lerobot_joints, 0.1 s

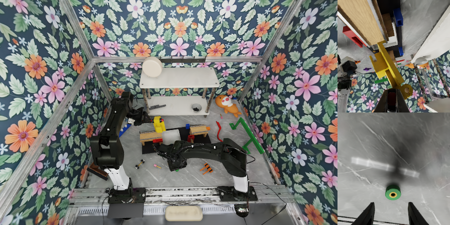R joints 68 115 81 -58 0 52, 144 28 44, -1 -3 -100, 26 -97 2, 46. L joints 0 102 94 -71 42 -90, 367 190 220, 13 -66 -74, 98 -2 19, 13. Camera -125 84 908, 63 -1 -78, -2 -100 0
{"right_j1.pos": 67.5, "right_j2.pos": 114.5, "right_j3.pos": 81.3, "right_j4.pos": -57.8, "right_j5.pos": 0.5, "right_j6.pos": 52.4, "right_grip.pos": 49, "left_j1.pos": -0.3, "left_j2.pos": 101.7, "left_j3.pos": 94.1, "left_j4.pos": -70.7, "left_j5.pos": 42.0, "left_j6.pos": -89.7, "left_grip.pos": 14}

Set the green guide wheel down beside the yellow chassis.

{"right_j1.pos": 67.5, "right_j2.pos": 113.0, "right_j3.pos": 81.5, "right_j4.pos": -59.2, "right_j5.pos": 0.2, "right_j6.pos": 52.4, "right_grip.pos": 50, "left_j1.pos": -0.3, "left_j2.pos": 101.7, "left_j3.pos": 94.1, "left_j4.pos": -70.7, "left_j5.pos": 42.0, "left_j6.pos": -89.7, "left_grip.pos": 0}
